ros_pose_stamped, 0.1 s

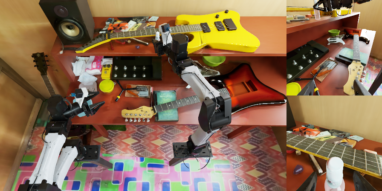R 501 -132 337, 88 44 -17, 45 -89 3, 56. L 214 165 242, 50 -86 -12, -86 -50 1, 61. Camera -148 -45 931, 47 0 -88, -3 -100 -1
right_pose: {position: {x: 0.5011, y: -0.1318, z: 0.3368}, orientation: {x: -0.742, y: -0.186, z: -0.628, w: 0.139}}
right_gripper: {position: 0.0558}
left_pose: {position: {x: 0.2143, y: 0.1654, z: 0.2423}, orientation: {x: 0.649, y: -0.371, z: 0.574, w: 0.334}}
left_gripper: {position: 0.0611}

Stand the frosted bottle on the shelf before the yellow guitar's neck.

right_pose: {position: {x: 0.4812, y: -0.1409, z: 0.3522}, orientation: {x: -0.732, y: -0.187, z: -0.640, w: 0.144}}
right_gripper: {position: 0.0557}
left_pose: {position: {x: 0.2141, y: 0.1651, z: 0.2424}, orientation: {x: 0.649, y: -0.371, z: 0.574, w: 0.334}}
left_gripper: {position: 0.0623}
